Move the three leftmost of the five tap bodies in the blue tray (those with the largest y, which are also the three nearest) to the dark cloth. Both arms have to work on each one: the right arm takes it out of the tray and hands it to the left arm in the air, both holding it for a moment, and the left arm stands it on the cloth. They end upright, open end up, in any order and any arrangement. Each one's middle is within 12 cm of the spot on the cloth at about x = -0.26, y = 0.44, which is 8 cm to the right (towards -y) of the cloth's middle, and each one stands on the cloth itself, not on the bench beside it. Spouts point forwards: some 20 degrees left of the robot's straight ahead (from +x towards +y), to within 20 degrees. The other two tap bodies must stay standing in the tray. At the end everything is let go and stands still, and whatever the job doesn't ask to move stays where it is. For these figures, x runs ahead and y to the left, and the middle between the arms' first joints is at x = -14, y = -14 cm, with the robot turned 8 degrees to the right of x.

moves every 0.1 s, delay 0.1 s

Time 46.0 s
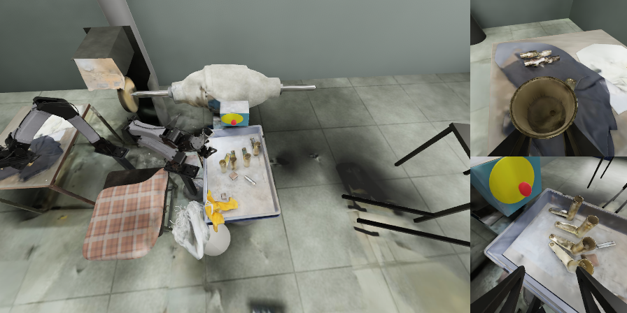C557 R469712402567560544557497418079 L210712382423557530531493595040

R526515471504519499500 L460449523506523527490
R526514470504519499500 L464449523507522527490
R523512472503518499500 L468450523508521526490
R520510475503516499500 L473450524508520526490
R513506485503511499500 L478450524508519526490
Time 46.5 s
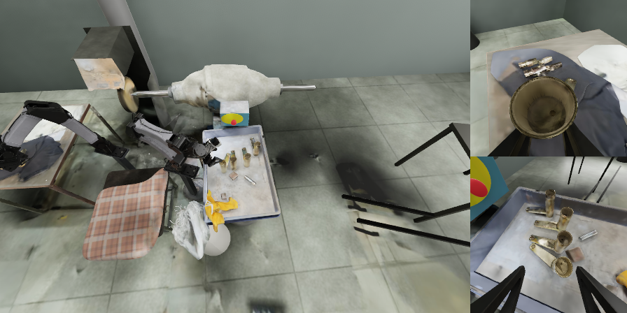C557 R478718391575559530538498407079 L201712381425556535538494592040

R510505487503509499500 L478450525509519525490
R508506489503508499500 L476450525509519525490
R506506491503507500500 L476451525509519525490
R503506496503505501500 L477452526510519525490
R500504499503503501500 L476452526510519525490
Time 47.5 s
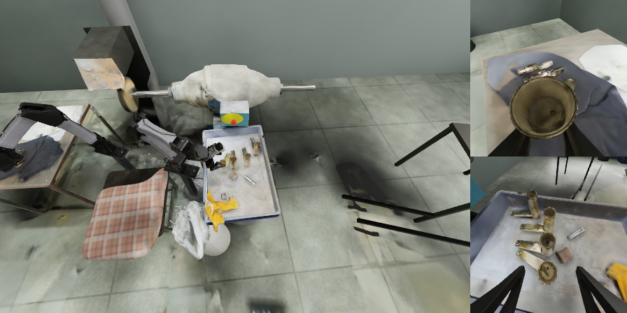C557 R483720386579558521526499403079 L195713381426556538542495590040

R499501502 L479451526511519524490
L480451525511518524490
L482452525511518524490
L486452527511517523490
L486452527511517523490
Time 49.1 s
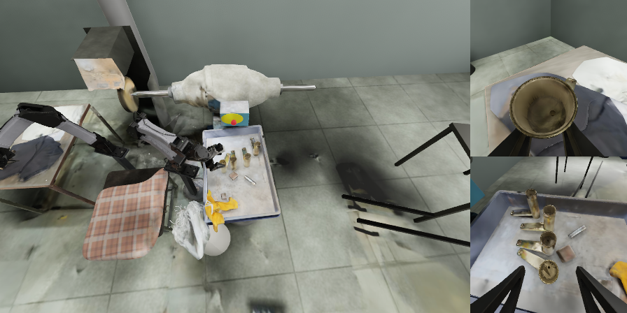C557 R482721386578559521525501403079 L189703385422541548553501585040

L504493510506505503490
L503495508505504502490
L503497505504502501490
L502500503
L502501501
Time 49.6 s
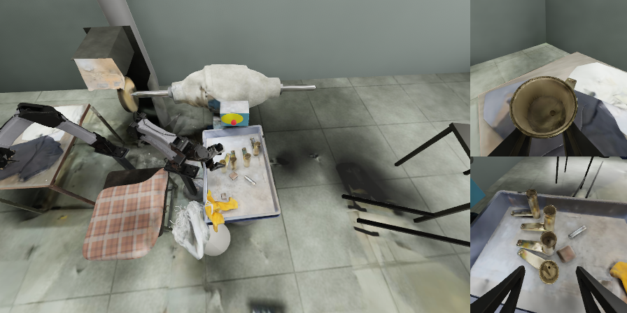C557 R482721386578559521525501403079 L189700388423535554557499582040

L502502500
L501503500
L501503500
L501503500
L501503500
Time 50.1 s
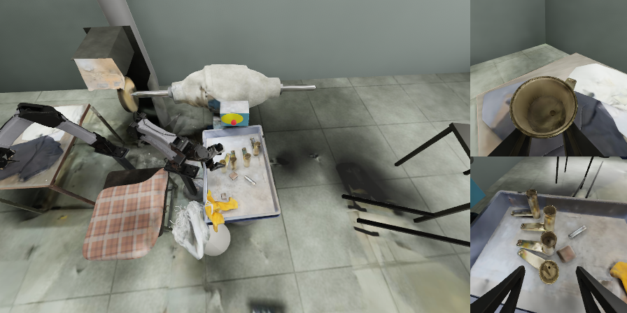C557 R482721386578559521525501403079 L189700388423535554557498582040

hold
hold
hold
hold
R505508499499500498500 L502513499
R510516498498501495500 L504527498
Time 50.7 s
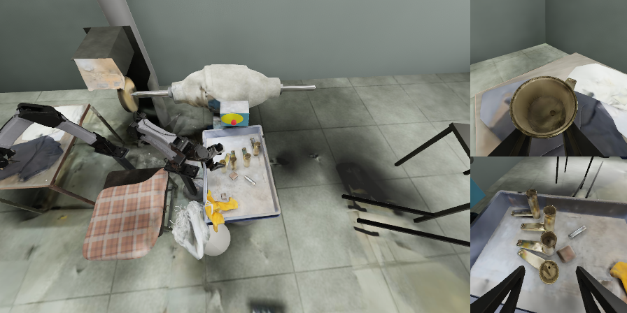C557 R482721386578559521525501403079 L189701388424535554557497582040

R514524496497501494500 L505538497
R517524496496502492500 L504540495
R515522496497502495460 L500534494497500502490
R510521496497502497460 L499530493497500502490
R507512495497503497460 L499525493497500503490
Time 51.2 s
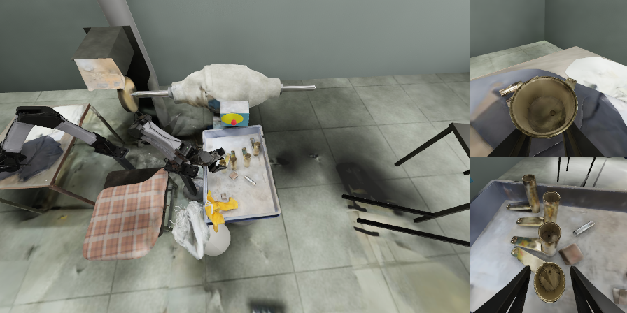C557 R484733387578558523527501404051 L191714390425536555557494582040

R506504495497503497460 L499522493497500503490
R504501495497503498463 L499518493497500502540
R503501495497503499463 L499513493498500502540
R503501495497503499463 L500512494498500500536
R503501495497503499490 L502518493499498496500
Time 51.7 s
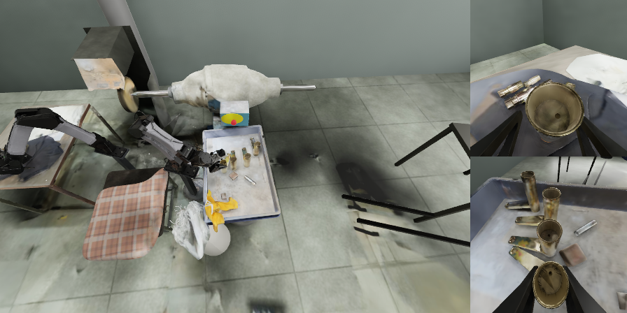C557 R485734387579557523527501404038 L190716389424531556559500580078

R503487495498503499490 L505519492499497494500
R503473495498503499490 L507518490500496493500
R502458495498502499490 L513512485500496492500
R503444496497501498490 L518506482500496492500
R506439499498499494490 L519503483500496491500
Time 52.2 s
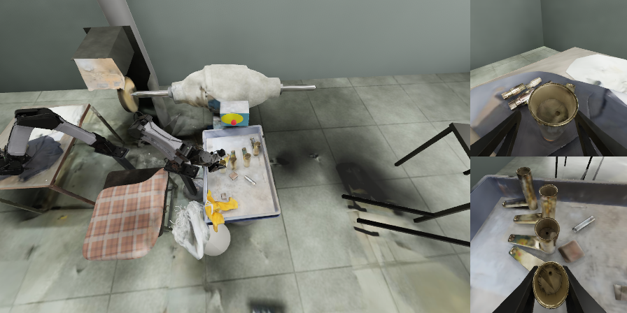C557 R484733386576561520524502403038 L191715388423529556560503580080

R502434506498495492490 L522498484500497491500
R496436513499491493490 L525495486501497491500
R493443516499490494490 L524495488501497491500
R489444523500485493490 L522497488502493491512
R485445529501481493490 L519498489502490491512
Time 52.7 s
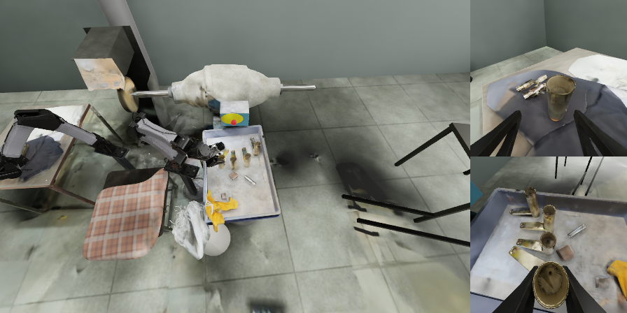C557 R483718386575563520526500403038 L197710380421530554557504582083

R484447531502481492490 L515498489502489491506
R481446534502479492490 L513505486503485490500
R478446538502477491490 L509511482503482490500
R473450543503474492490 L507515476502477490500
R470454546503473492490 L505512469501473490500
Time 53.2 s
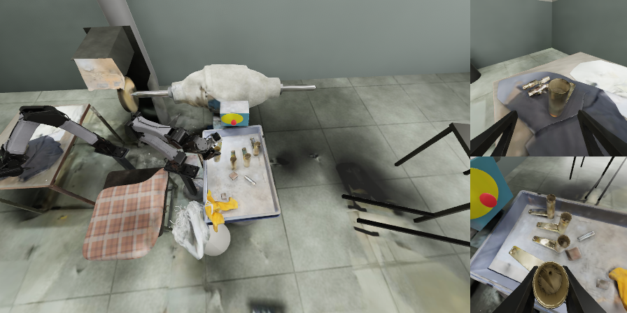C557 R477708394570564533542501409038 L200705378416528547550501587092

R466462548504471493490 L506510462500468491500
R463467549505471494490 L506508456499465492500
R462470549505471494490 L509508453499463492500
R461470549506471494490 L511507450499462493500
R461470548506471494490 L515507449500461493500
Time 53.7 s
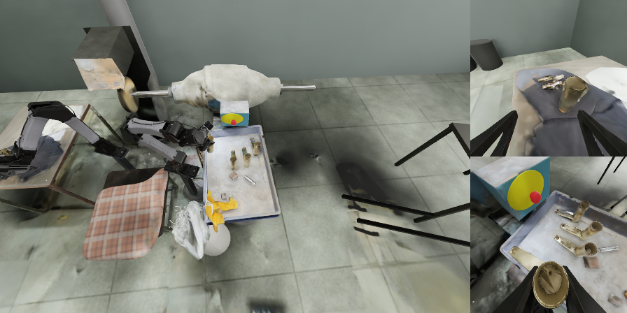C557 R466703408556565551567502425038 L203705371408530524525499597092

R461470546507472494490 L519507448500460494500
R460472545508472494490 L523507448500459494500
R459473543508473495490 L527507448500459494500
R458474540508473496490 L531506448500459494500
R457476537508474497490 L535506449500458494500
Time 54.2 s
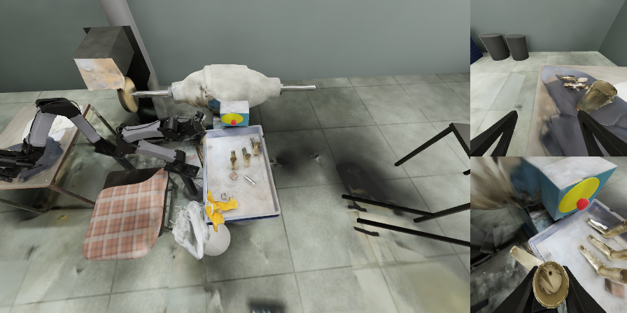C557 R453701423535565568588501453038 L208703360405532492491497600092

R456477532508476498490 L539507450500458494500
R456478528508477498490 L543507452500458494500
R456480524508478498490 L547507453499458495500
R457481521507478498490 L550507455499458495500
R457482518507478498490 L554506458500458495500
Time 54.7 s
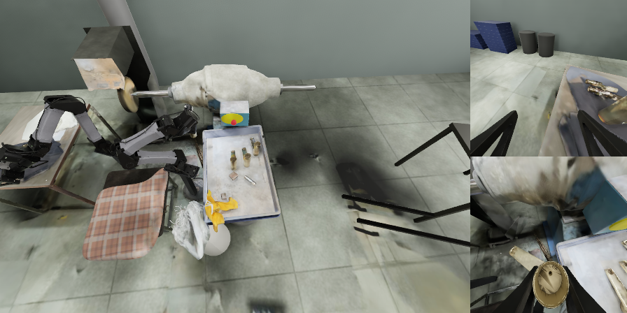C557 R436700434509564576599503487038 L217701350414533461457496590092

R457483516508478499490 L557504460500457495500
R458483512508479499490 L561505464500457495500
R457483510509479499490 L565508467501457494500
R457484507509478499490 L569512471502457493500
R456484504509478500490 L571513475504457493500
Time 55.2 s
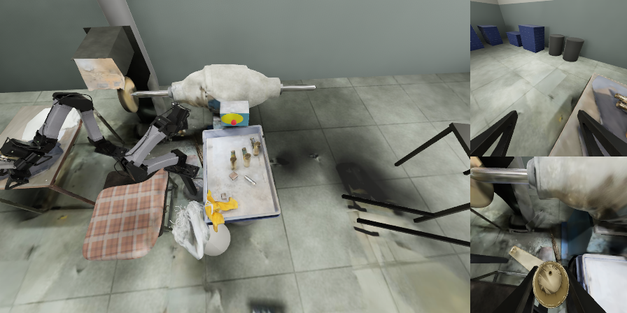C557 R418701438483565574598504520038 L231697342432530433429496570092

R457483501509479500490 L573515480505457493500
R457482499509479501490 L575515484505457493500
R458481495510479501490 L577516489505457492500
R460482493509479502490 L578517492505458492500
R460481490510479503490 L578517497506458492500
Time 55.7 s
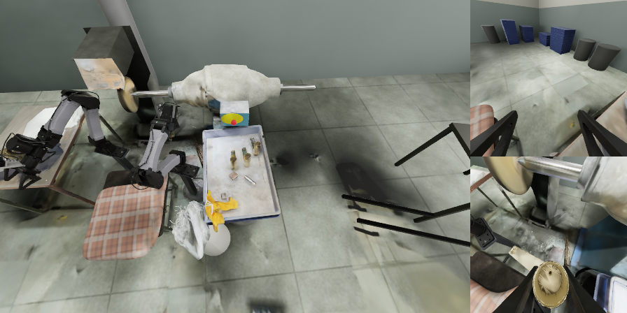C557 R399702435459565564586504551038 L247695338459530414409494541092

R460481487509479504490 L579517500506458492500
R461481484510479504490 L578516505506458491500
R463479482510479505490 L579516509506459491500
R465479481509481506490 L578516514506459491500
R466478480509482507490 L579515517506459491500
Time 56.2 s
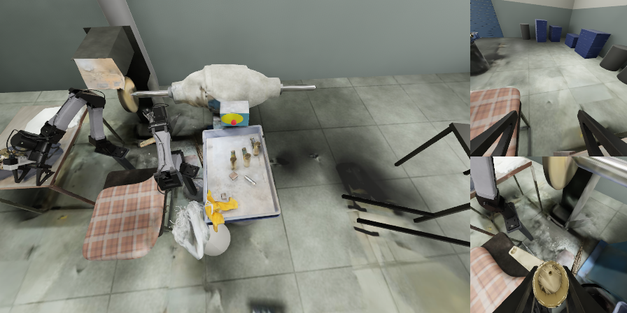C557 R384703425441566546564504576038 L265693339489532406401492509092

R467478479509482507490 L577516521506459491500
R469478480508484508490 L577516523506458490500
R469476481508485509490 L576515527506459490500
R468475481508486510490 L576513530506458490500
R466474480507485511490 L574510534506459490500
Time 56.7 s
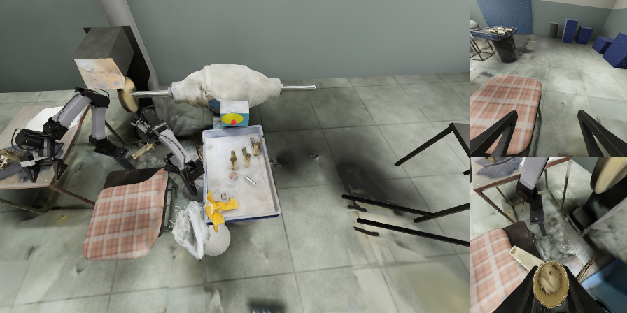C557 R373704412431567526538503592038 L283695343519535408403491476092

R464473480506486512490 L572507537506459489500
R462473481505486512490 L570503541505459489500
R459473480504485512490 L568497544503459489500
R458472479503485513490 L565493547502460488500
R457471477503484514490 L562491549502461487500
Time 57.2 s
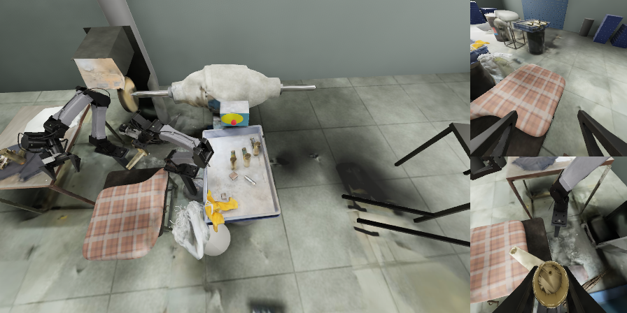C557 R363705399427568507512502599038 L299699352548541422417492445092

R457469475502483515490 L558489550503463486500
R456467473502482516490 L554488549503465485500
R455462472501482517490 L548488547504468484500
R455456469500481517490 L544488545505471482500
R464452477500485519490 L536486536505478481500
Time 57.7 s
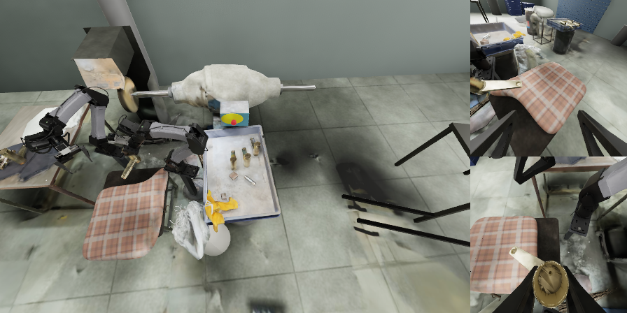C557 R352709389431572490490504599038 L311700364568546442441487421092

R466440479500488520490 L531482530505484481500
R468435481500490521490 L527479524504488480500
R468435480499491519490 L525477520504490480500
R472441484499492518490 L523477518504491480500
R477448489499495517490 L522477515504493479500
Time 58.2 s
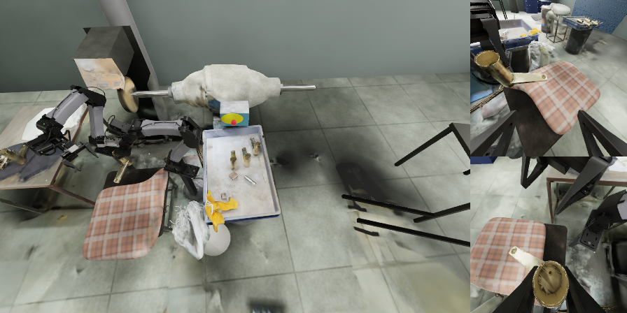C557 R344703382431570481477503597038 L315702370574548453452489413092

R480451490499495516490 L520477513504494479500
R481451490498495516490 L520477512505495479500
R480450490498496516490 L519477512505495479500
R481451490498496516490 L519477511505496479500
R482452489498495515490 L518478510505496480500
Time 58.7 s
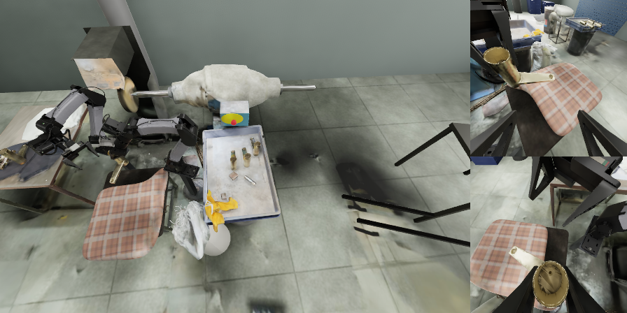C557 R341700379431569479474503596038 L316701371576547455455489412092

R482452491498496515490 L516480509504497482500
R483453491498496515490 L513482507503498484500
R486455492498496515490 L510484506501499487500
R488458493498497514490 L507487503500499490500
R488459495498497514490 L505490502500500493500
